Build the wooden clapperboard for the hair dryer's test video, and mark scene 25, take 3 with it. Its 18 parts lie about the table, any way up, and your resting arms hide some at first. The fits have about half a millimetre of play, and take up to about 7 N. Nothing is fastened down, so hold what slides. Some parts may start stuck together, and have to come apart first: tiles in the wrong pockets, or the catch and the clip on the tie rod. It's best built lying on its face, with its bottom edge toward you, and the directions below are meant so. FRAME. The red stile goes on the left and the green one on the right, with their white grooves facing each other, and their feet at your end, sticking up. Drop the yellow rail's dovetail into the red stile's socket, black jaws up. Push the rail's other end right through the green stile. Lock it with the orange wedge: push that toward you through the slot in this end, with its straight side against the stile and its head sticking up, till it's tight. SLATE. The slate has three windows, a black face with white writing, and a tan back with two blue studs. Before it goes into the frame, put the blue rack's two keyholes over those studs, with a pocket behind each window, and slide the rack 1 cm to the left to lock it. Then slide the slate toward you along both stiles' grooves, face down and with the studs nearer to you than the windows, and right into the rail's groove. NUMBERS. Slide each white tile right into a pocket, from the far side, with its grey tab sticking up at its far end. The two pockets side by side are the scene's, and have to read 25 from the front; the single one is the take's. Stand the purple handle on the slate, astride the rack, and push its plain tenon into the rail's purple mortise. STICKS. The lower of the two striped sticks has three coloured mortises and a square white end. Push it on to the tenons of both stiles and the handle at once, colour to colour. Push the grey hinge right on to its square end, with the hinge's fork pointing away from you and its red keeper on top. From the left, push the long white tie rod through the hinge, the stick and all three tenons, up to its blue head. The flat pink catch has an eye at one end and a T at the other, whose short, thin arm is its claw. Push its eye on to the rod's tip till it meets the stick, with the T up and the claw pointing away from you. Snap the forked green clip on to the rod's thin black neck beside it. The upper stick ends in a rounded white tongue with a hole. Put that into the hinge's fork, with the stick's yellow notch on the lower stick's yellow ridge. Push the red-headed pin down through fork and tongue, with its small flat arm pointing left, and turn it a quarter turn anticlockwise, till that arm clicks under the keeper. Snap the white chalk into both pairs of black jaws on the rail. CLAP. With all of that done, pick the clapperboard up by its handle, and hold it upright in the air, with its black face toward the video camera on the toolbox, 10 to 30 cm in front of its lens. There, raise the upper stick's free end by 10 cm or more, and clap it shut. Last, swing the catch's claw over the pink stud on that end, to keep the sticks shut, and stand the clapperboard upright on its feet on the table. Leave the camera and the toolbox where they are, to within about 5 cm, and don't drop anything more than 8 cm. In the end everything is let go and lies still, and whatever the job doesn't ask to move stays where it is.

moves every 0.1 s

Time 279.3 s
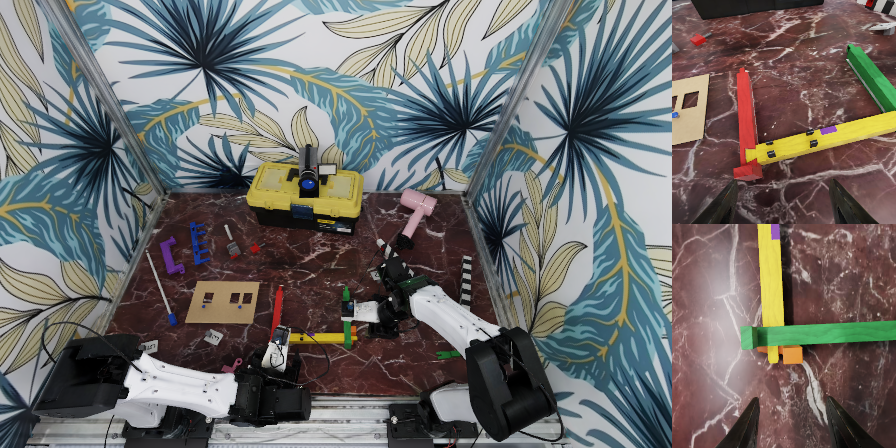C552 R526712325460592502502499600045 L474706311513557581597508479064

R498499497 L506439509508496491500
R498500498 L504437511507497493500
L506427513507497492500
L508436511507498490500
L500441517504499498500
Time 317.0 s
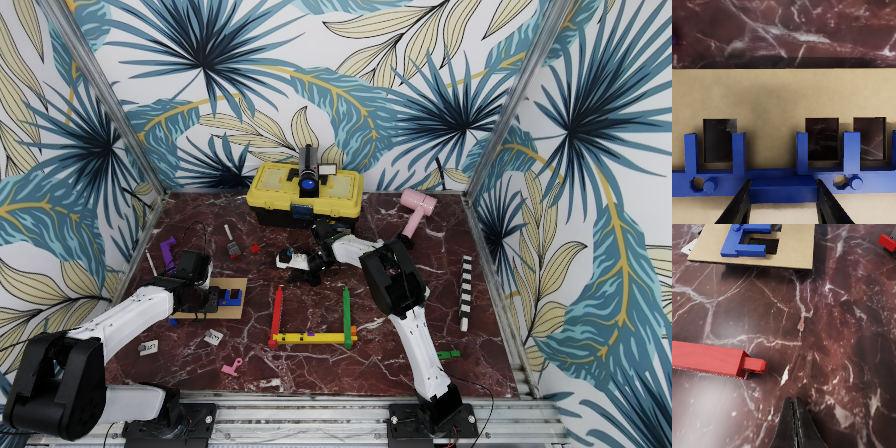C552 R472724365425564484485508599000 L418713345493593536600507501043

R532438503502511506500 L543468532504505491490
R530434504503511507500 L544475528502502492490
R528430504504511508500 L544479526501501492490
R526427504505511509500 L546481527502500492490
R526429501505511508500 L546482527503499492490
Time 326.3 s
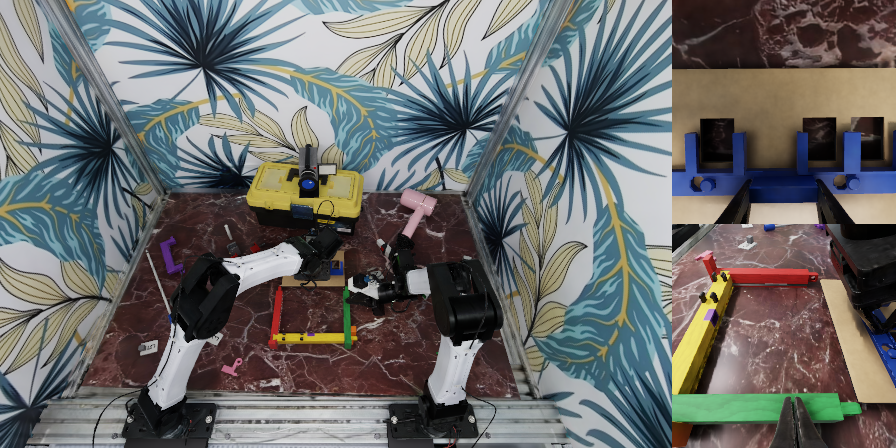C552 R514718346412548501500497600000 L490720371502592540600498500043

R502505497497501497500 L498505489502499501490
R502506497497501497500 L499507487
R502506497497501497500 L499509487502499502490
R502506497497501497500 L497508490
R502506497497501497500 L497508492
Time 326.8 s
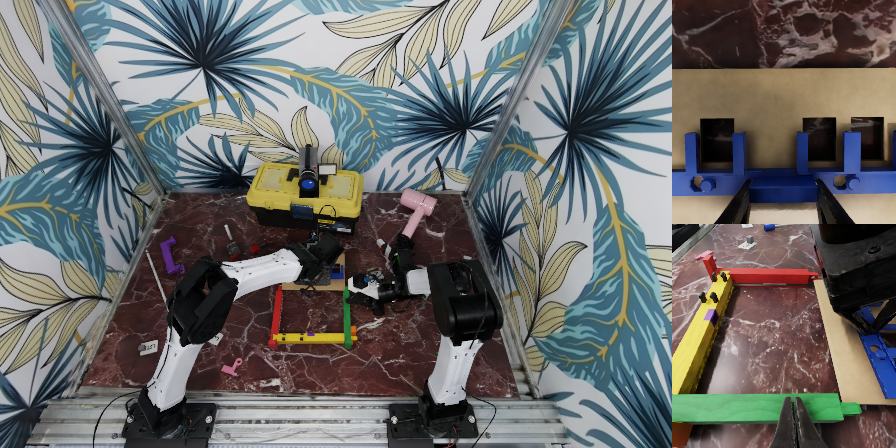C552 R514718346412548501500497600000 L490720368501590543600499498043

R502506497497501497500 L497506495
R502506497497501497500 L497506496
R502505497497501497500 L497506495
R502506497497501497500 L497506495
R502506497497501497500 L498505496
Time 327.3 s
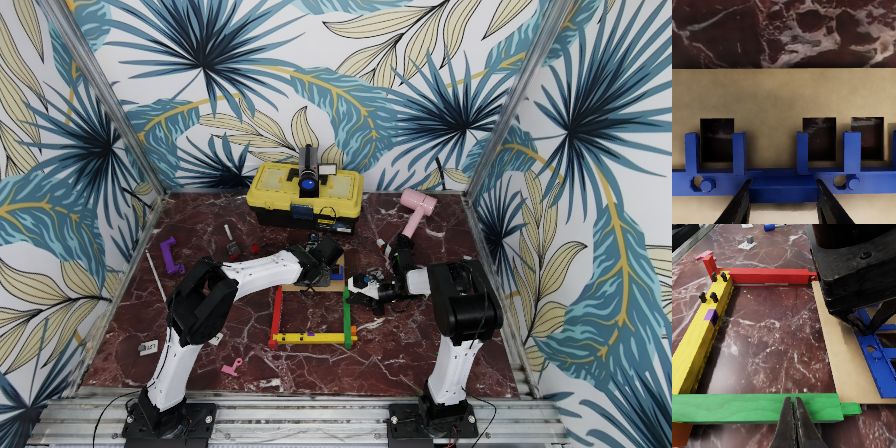C552 R514718346412548501500497600000 L490721367501590543600499499043

R502506497497501497500 L499504497
R502506497497501497500 L499502499
R502506497497501497500 L498502499
R502506497497501497500 L498502499
R502506497497501497500 L498502499
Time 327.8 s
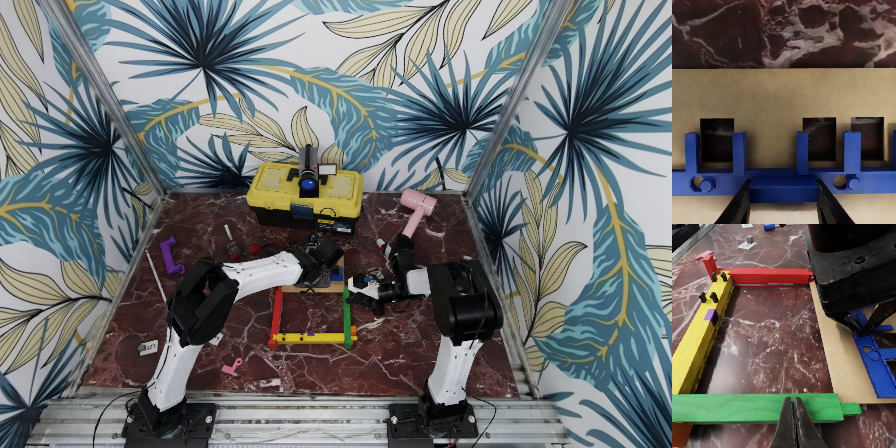C552 R514718346412548501500497600000 L490721367500590543600500500044

R502506497497501497500
R502505497497501497500
R502505497497501497500
R502505497497501497500 L500501500
R502506497497501497500 L500501499
R502506497497501497500
R502505497497501497500
R502505497498500497500
R502505497498500497500
R502505497498500497500
R502505497498500497500
R502505497498500497500
R502505497498500497500
R502505497498500497500
R502505497498500497500
R502505497498500497500
R502505497498500497500
R502505497498500497500
R502505497498500497500 L500501498
R502505497498500497500 L500501497
R502505497498500497500 L501500495
R502505497498500497500 L502499495
R502505497498500497500 L502498494
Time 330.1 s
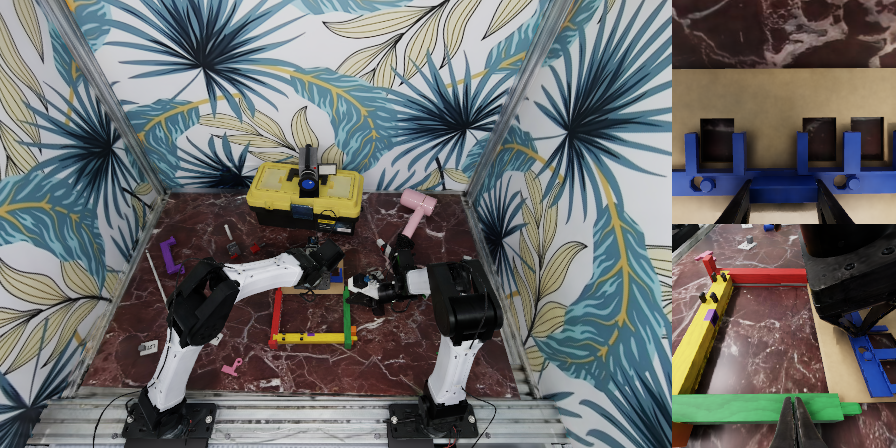C552 R514718346412548501500497600000 L490722366499590543600501500043

R502505497498500497500 L502499492499500499490
R502505497498500497500 L502499492
R502505497498500497500 L502499493
R502505497498500497500 L502499493497501499490
R502505497498500497500 L502499493497501499490
R502505497498500497500 L502499493497501499490
R502505497498500497500 L502499493497501499490
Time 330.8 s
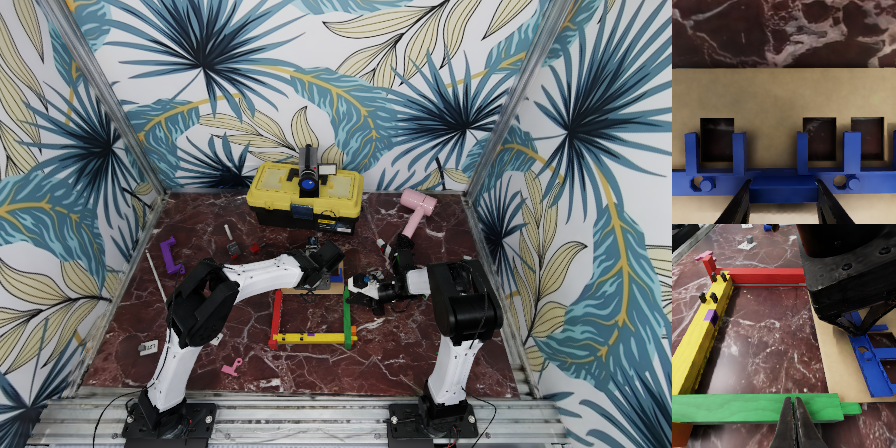C552 R514718346412548501500497600000 L490722366499590545600501501044

R502505497498500497500 L502500493497501499490
R502505497498500497500 L502500493497501499490
R502505497498500497500 L502501494497501499490
R502505497498500497500 L502502495
R502505497498500497500 L501501498
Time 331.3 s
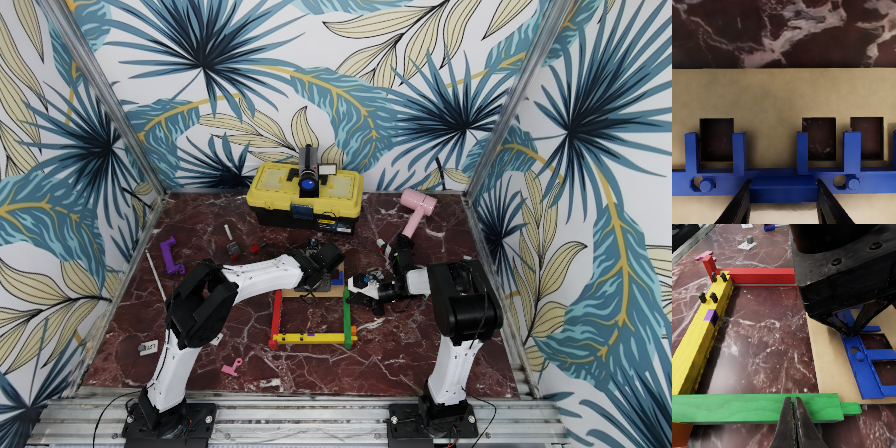C552 R514718346412548501500497600000 L490721363500591541600500501043

R502505498498500497500 L500500503
R502505497498500497500 L500500504
R502505498498500497500 L500500504
R502505497498500497500 L500500504
R502505497498500497500 L500500504
R502505497498500497500 L500500504
R502505497498500497500 L500500504
R502505497498500497500 L500500503
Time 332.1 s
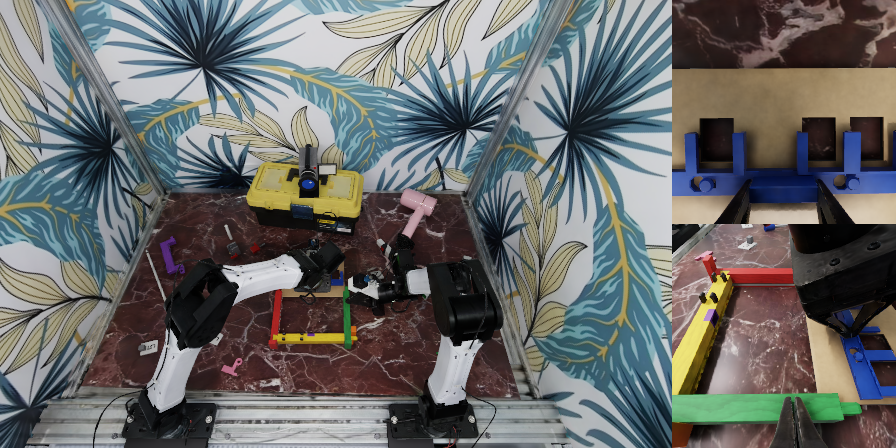C552 R514718346412548501500497600000 L490721363500591541600500500043

R502505497498500497500 L500500503
R502505498498500497500 L499500497
R502505497498500497500 L498500492
R502505497498500497500 L497500488500499500490
R502505497498500497500 L496501484
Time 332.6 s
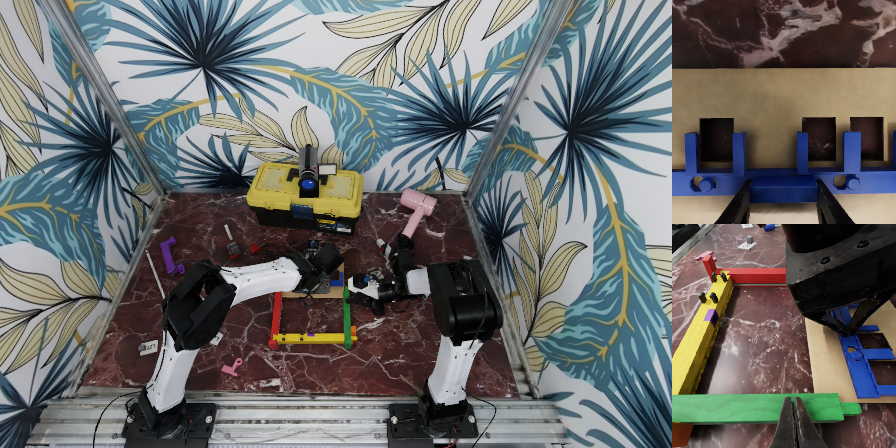C552 R514718346412548501500497600000 L490721362501590543600499499043

R502505498498500497500 L496501479497498501490
R502505498498500497500 L497501475497498501490
R502505498498500497500 L498501474497498501490
R502505498498501497500 L497501474497498501490
R502505498498501497500 L497501474498497501490
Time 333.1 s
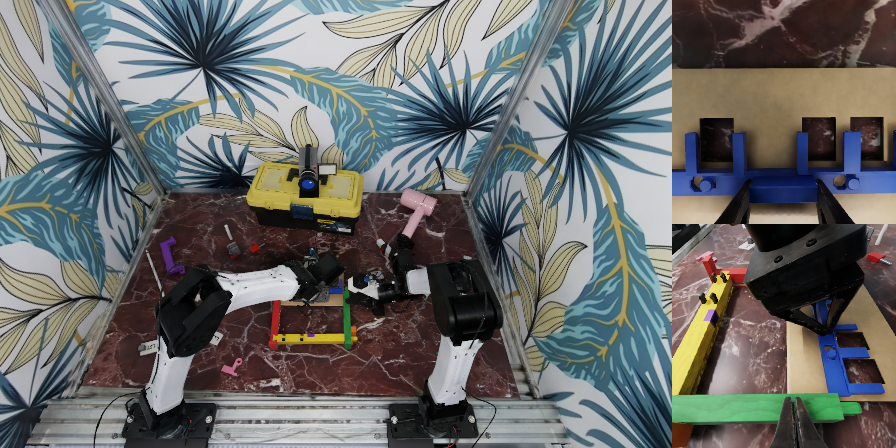C552 R514718346412548501500498600000 L490721355501590543600500498043

R502505498498501497500 L498501472497498500490
R502505498499500497500 L498501473
R502505498499500497500 L498501474
R502505498499500497500 L498501475499497501490
R502505498499500497500 L498501475499497501490
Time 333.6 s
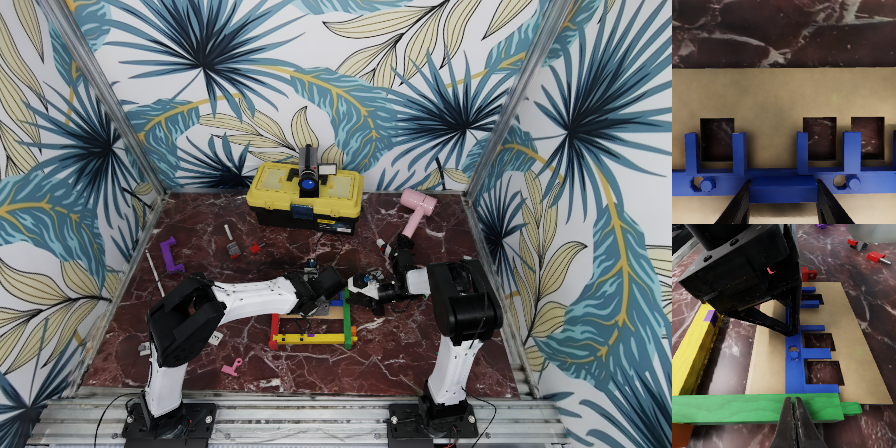C552 R514718346412548501500498600000 L490721346501591542600500498043

R503505498499500497500 L498501476499497501490
R502505498499500497500 L498501475
R502505498499500497500 L497501481
R502505498499500497500 L497501482
R502505498499500497500 L497501483
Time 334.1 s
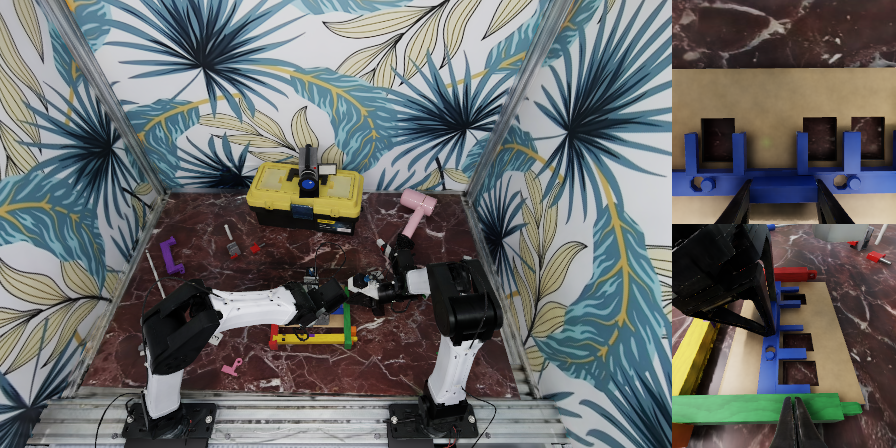C552 R514718346412548501500498600000 L490721340501590543600500498043

R503505498499500497500 L497501482
R502505498499500497500 L497501484498498501490
R503505499499501497500 L497501483497498501490
R503505501500501497500 L498501482497499501490
R504505501500501497500 L498501480497499501490
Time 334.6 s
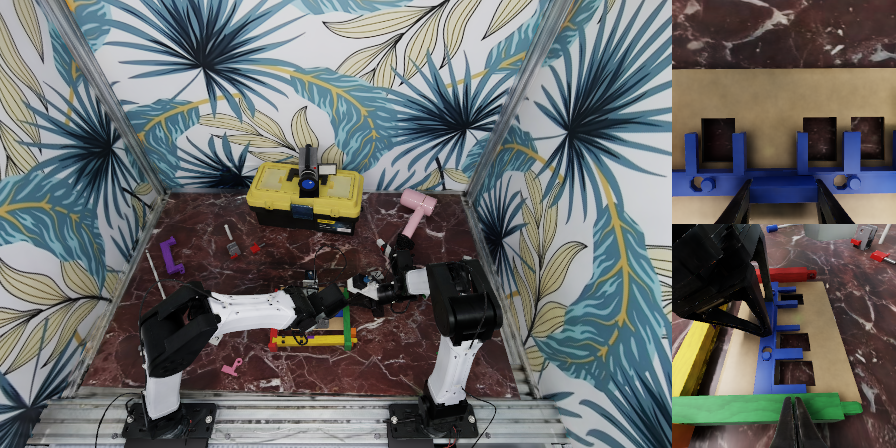C552 R513718345412547499499500600000 L489721338501590544600500500043

R504505502501501497500 L498501478497499501490
R504505503501501497500 L499501479497499501490
R505505505502501496500 L499501481496500501490
R505505506503502496500 L499501483496500501490
R505505507503502496500 L499501484496501501490
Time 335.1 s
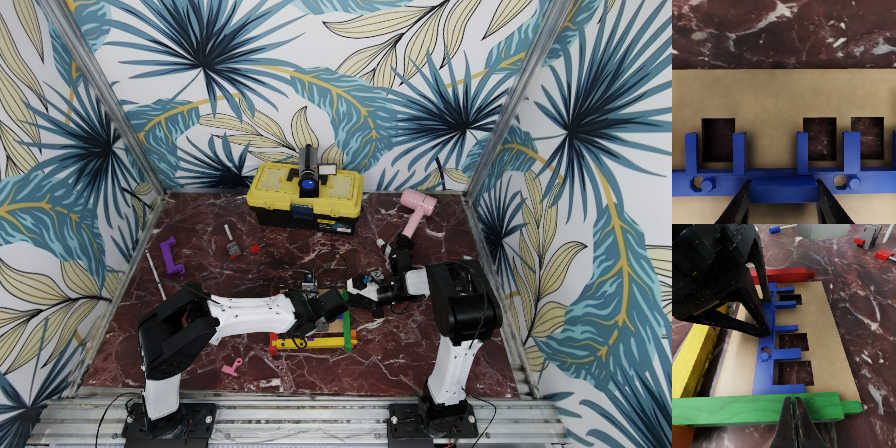C552 R513718344412547498499502600000 L489721336500590544600499501043

R505505507503502496500 L499501484496501501490
R505505507503502496500 L499501485496501501490
R505505507503502496500 L499501485496501501490
R505505507503502496500 L499501487496501501490
R506505509504502496500 L500501489497501501490
R506505510504502496500 L500501492497501501490
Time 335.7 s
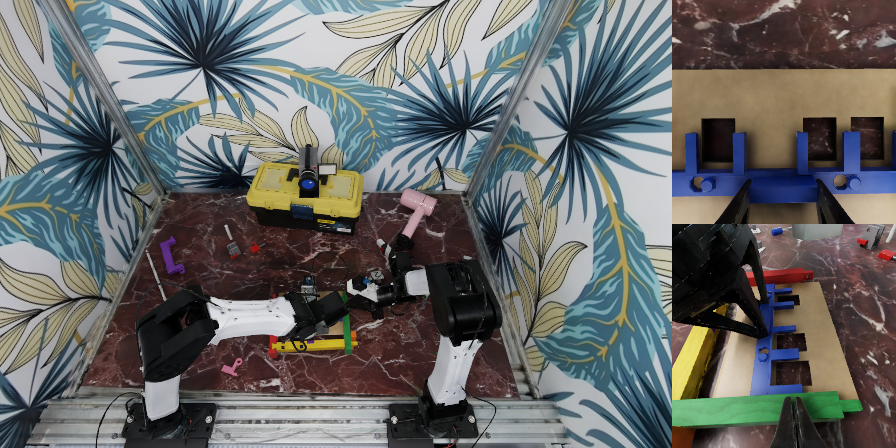C552 R513718343411546497498503600000 L489721334499590544600499503043

R506505511505502496500 L500501494497502501490
R506505511505502496500 L500501496497502501490
R506505511505502496500 L500501497498502501490
R506505512505502495500 L500501497498502501490
R506505512505502495500 L500501497
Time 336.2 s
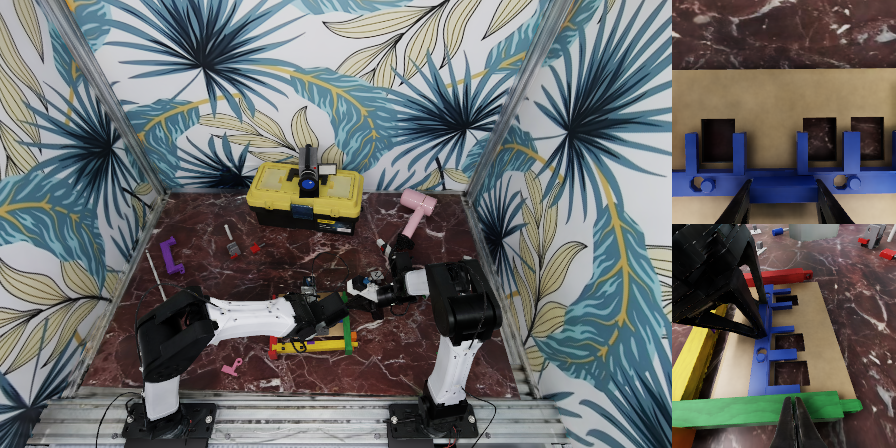C552 R513718342411546496498504600000 L489721334500590543600499503043

R506505512506502495500 L500500498
R506505512506502495500
R506505513506502495500
R506505513506502495500 L500500494
R506505513506502495500 L500500490500500501490
R506505513506502495500 L500500488
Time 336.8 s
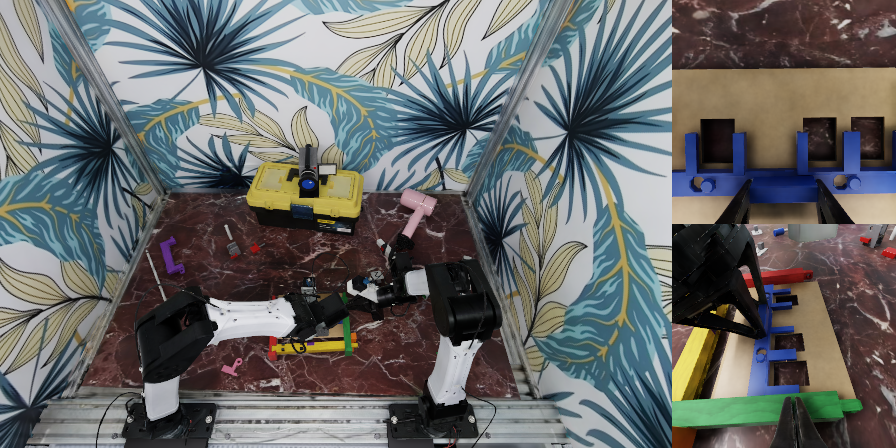C552 R513718342411546495498506600000 L489721332499591542600499503043

R506505514507502495500 L500500490
R506505516508502495500 L500500490
R506505517509503495500 L500500490501499500490
R506505518509503495500 L500500488502498500490
R507505518509503495500 L500500487
